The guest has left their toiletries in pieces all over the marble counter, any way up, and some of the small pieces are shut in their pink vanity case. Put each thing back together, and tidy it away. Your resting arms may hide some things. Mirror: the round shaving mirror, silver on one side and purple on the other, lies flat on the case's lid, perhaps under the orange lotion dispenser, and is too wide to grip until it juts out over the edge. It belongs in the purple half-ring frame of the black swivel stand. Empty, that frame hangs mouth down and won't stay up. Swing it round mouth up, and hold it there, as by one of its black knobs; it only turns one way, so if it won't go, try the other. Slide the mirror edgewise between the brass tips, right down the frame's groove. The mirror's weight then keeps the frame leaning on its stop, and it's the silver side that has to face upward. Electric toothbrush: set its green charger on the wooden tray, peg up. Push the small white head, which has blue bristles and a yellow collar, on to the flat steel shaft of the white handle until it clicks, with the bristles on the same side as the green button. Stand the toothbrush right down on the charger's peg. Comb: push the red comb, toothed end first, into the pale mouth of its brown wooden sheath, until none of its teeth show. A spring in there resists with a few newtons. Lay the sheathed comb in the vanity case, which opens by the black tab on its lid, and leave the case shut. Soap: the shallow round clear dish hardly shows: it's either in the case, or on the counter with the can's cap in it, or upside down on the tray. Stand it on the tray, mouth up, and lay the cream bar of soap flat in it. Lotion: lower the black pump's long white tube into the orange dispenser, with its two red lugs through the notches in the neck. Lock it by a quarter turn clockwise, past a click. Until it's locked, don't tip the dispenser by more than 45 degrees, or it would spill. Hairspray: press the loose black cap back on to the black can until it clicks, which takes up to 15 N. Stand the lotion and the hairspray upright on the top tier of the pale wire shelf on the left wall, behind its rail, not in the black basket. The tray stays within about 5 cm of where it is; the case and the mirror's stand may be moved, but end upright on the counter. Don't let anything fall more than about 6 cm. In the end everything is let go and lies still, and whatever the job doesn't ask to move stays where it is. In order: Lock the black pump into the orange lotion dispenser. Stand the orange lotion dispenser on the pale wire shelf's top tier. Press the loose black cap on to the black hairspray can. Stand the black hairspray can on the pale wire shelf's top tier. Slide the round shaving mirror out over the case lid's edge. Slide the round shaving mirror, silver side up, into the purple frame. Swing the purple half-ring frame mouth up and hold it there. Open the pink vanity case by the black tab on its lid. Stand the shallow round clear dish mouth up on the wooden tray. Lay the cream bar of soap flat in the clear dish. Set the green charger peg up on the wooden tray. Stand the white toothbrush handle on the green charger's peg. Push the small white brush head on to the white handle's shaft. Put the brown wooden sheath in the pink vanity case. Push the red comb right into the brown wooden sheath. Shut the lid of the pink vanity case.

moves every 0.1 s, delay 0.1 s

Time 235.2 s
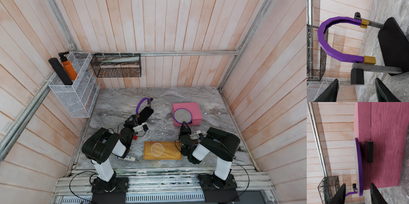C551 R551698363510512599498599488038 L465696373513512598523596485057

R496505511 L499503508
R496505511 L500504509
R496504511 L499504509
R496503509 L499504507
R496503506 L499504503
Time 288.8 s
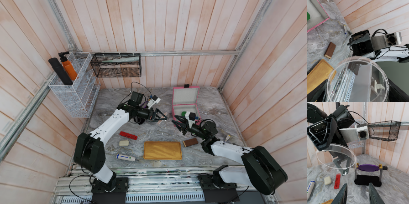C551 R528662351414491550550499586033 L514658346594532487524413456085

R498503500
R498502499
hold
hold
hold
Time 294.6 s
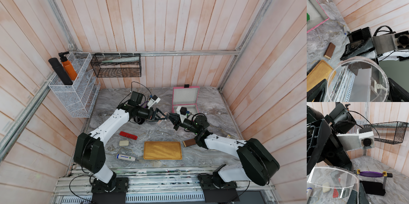C551 R518658356413493549549499587003 L514658346594532487524413456092

R501497500
R501497500
R501497500 L488494506
R500497499 L476488512
R500498499 L477489512
L473497507501502504500
L471506499501504507500
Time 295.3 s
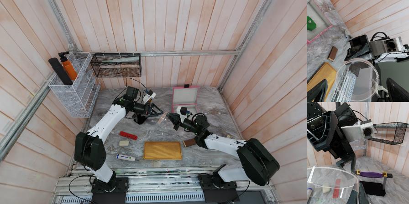C551 R518658356413492549549499587003 L508653352594531491524415454092

L466515495505507513500
L461524491509508517500
R498507496493502496498 L460533488511510521494
R497514493486505492498 L460539487512512523494
R497521490480508489498 L459541489513514524493
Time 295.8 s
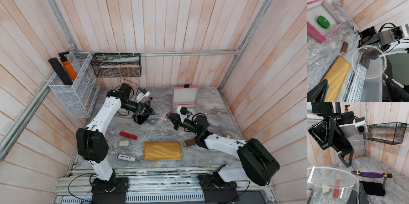C551 R518658356413494550550500587003 L497655354589545490531425442088

R497524489476509487498 L457542490513515524500
R498531492474510485498 L456542490514516524494
R500536493472511483498 L456541491513516524500
R501539491471511482498 L456542490513517524494
R502539489471511482498 L456544489511517524500
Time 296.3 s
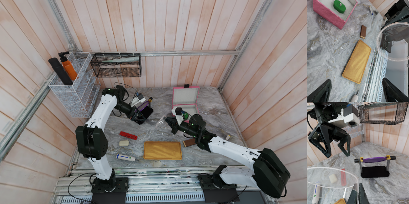C551 R515663351418518555557514581003 L482667354574567492537449423078

R505530492479509486498 L467537487506513519500
R506528491479509487498 L467535486506513519500
R505529489479509486498 L465535486508514519500
R503521490483507489498 L470528487507512516500
R502523489482507488498 L467527487508512517493
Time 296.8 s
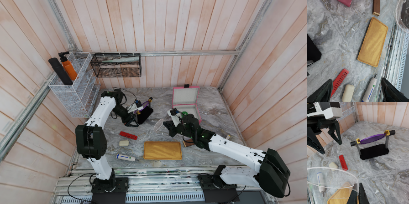C551 R514670348428543555568524570003 L471680353558581490534465412076

R504530488479507486498 L466528486510514519493
R503526489482506488498 L471524485508512516500
R503526487481506488498 L469527484508512517500
R505528485480507487498 L467530484509513518500
R503524487482506488498 L470527483507511517500
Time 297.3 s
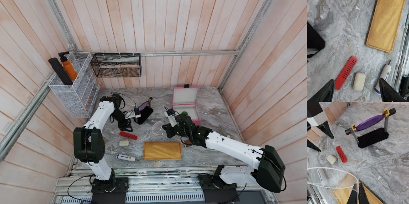C551 R513676345438560550575529559003 L463689350543590494526481405069

R504525485482506487498 L470528482507511518500
R506526484480506486498 L469530482508512519500
R506523485482505487498 L471529481506511518500
R506526483480506486498 L473527481506510517500
R507528480477507485498 L475525483506510517500
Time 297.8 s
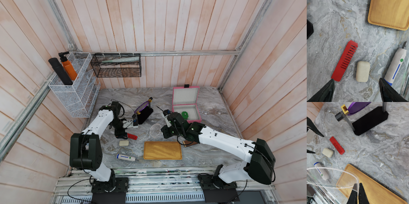C551 R512682343448575541583531547003 L454700344527596498516494401069

R506531478475507483498 L477523482504509515500
R507532476473508482498 L479520484503508514500
R508532473472507482498 L483515487502506512500
R509532470471507482498 L486512487501505510500
R510531468470507482498 L489507489500503508500
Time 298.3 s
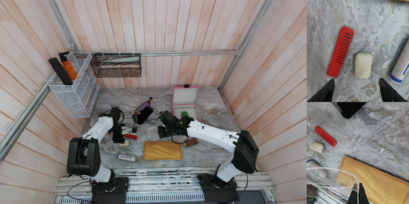C551 R509690341464590524591528530003 L449707341515599503509502400069

R511530467470507482498 L491505489499503506500
R512529466469507481498 L492504489498502506500
R513528464469507481498 L493504488497502505500
R513527463468507481498 L493504487497501505500
R514525462468507481498 L494504486496501505500
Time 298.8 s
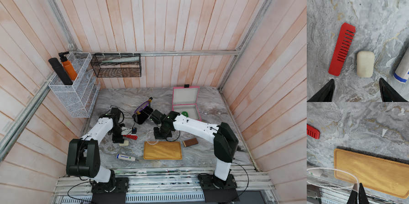C551 R507699337480598500597520513003 L448708341513599506507505400069

R515526463468507480498 L493504486496501505500
R516524463469507481498 L494504486496501505500
R518518467474505484498 L494504486496501505500
R520514471480503487498 L494504486496501505500
R519510475485501490498 L494504486496501505500
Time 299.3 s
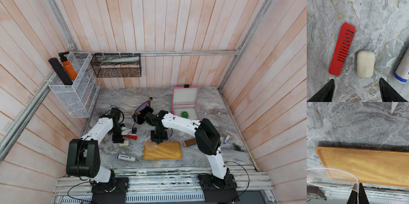C551 R506709331492597477600508501003 L448708341513599506507505400069

R517510479488500491498 L494504486496501505500
R517513480489500491498 L494503488497501504500
R517515481489500491498 L495501490497501503500
R517515481489500492498 L497500493
R518516481489500492498 L498501495
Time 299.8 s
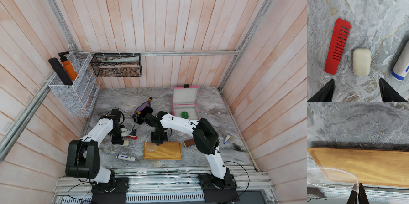C551 R506711330493596474600507500003 L447708339510599504506504400069

R518516480489500492498 L499501495
R518513481490499492498 L499500496
R518510481490499492498 L499500496
R518507481490499492498 L500500496
R518507481490499492498 L500501496
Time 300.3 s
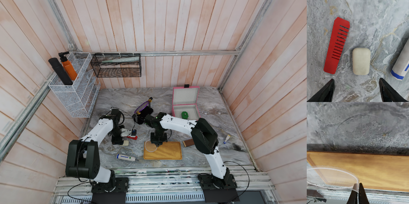C551 R505714330493596473600507500003 L446709339509599504506504400069

R519507481490499491498 L500500496
R519507481490499491498 L499500496
R519507481490499491498 L499500496
R519506481490500491498 L499500496
R519506481490500492498 L499500496
R518505482490500492498 L499501496
R517504482491499492498 L499500497
R517503483491499492498 L500500498
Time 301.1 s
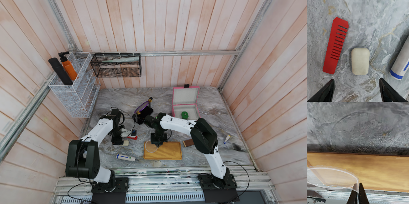C551 R506715330494596472600507500003 L447709339509600503506503400069

R517503484492499492498 L500500498
R517502484492500493498
R516502484492500493498
R516502484492499493498
R516501484492499493498
R516501485492499493498
R516501485492500493498
R516501485492500493498
R516501484492499493498
R516501484492499493498
R516501484492499493498
R516501484492500493498
R516501485492500493498
R516501485492499493498
R516502484492499493498
R516501484492499493498
R516501484492499493498
R516501485492500493498
R516501485492500493498
R500500500500500500498
hold
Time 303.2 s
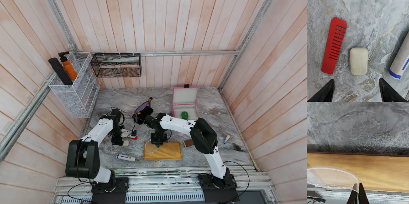C551 R506715329494596472600506500003 L446709338509600502506502400069

hold
R506500495498500497498
R509499493497500496498
R510499493497500496498
R510499493497500496498
R514500489494499494498
R521501481491499491498
R525501477489499489498
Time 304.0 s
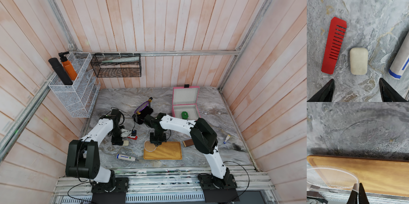C551 R504715331491596474600509499003 L446709338509600502506502400069

R523501479489499490498
R520501481491499491498
R517501484492499493498
R515501485492499493498
R514502486493499494498
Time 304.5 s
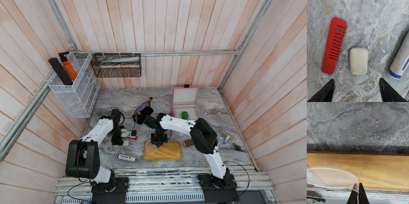C551 R507715329495596471600505499003 L446709338509600502506502400069

R514502486493499494498
R513502487493499494498
R513502487493499494498
R513502487493499494498
R513502487493499494498
R512501487493499495498
R511501488494499495498
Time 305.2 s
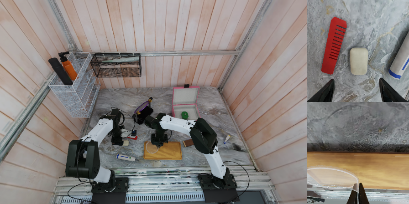C551 R508715328496595469600503499003 L446709338509600502506502400069

R508500491496499497498
R507500493497499497498
R507500494497499498498
R507500494497499498498
R507500494497499498498
R506500494497499498498
R507500494497499497498
R506500494497499498498
R505500495498499498498
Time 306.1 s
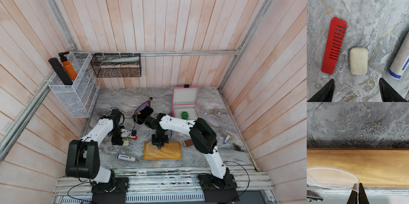C551 R509715327498594467600502499003 L446709338509600502506502400069

R505501496
R505501496
R505501496
R505501496
R504501496
R504500496
R503500497
R502500498
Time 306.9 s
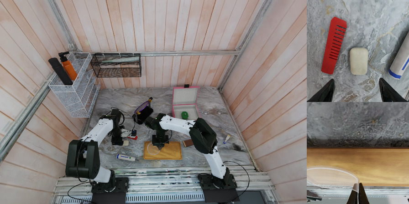C551 R510716326499594466600501500003 L446709338509600502506502400069

R502500498
R502499499
R502500499
R501499498
R501499498
R501499498
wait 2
R501503499 L501511499500501500500
R501506500 L502521498499502500500
R501508500 L503526498
R499510501 L503525501500503500500
R498511502 L502523504
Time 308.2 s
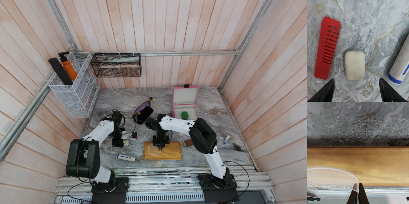C551 R511716325501594465600499500003 L447713336509600501505501400069

R497511503 L502520504
R497509503 L502518504
R496507504 L502514504
R496505504 L501513503
R497504503 L501514502
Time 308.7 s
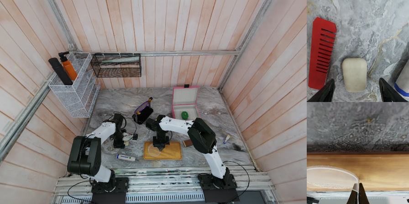C551 R511719325501593464600499500003 L448718337509600502503502400069

R497504503 L501515501
R497504503 L500514501
R497503503 L500510501
R497502503 L500508501
R497502503 L500507500
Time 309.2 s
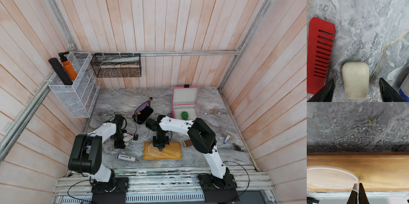C551 R511719325501593465600499500003 L448720337509600503503502400069

R497502503 L500507500
R497502503 L500507499
R497502503 L500507499
R498502503 L500507499
R498502503 L500507499
R498501503 L500507499
R498501503 L500507499
R498501502 L500505499
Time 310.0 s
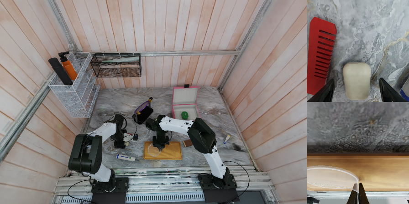C551 R510719325501593464600500500003 L448721337509600503503502400069

R498501502 L500503499
R498501502
R498501503
R498501503
R498501502
R498501502
R499500501 L500500500500501500460
R500498500500500500498 L500500500500501500460
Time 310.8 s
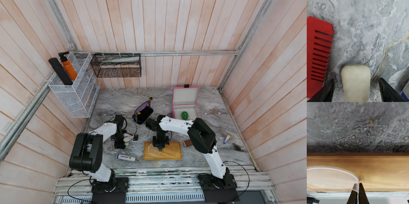C551 R510719325501593464600500500003 L448722337509600502503501400059

R500498500500500500522 L500500500500501500460
R500498500500500500522 L500500499500500500463
R500498500500500500516 L500500500500500500463
L500500500500500500463
hold
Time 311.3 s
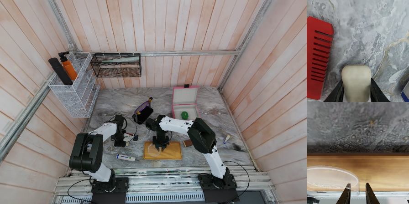C551 R510719325501593464600500500023 L448722337509600502502501400038

hold
R500485506
R500471512
R500473511
R509471514501501497500 L499485500500501500490
R517471515502500494500 L499470500
R525471523506500492500 L508465498500502500490
